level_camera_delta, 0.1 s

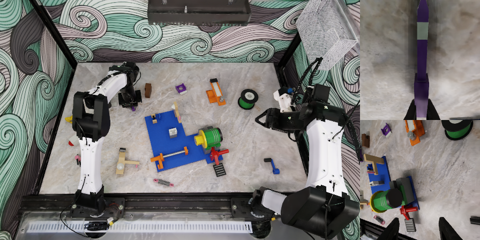R 307 669 360, -41 81 42, 89 45 0, 50. L -218 868 539, -1 100 0, 98 1 19, 13. Camera 890, 1 88 48, 100 -1 0

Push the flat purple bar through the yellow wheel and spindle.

R500500500500500500499 L500500499499500500487
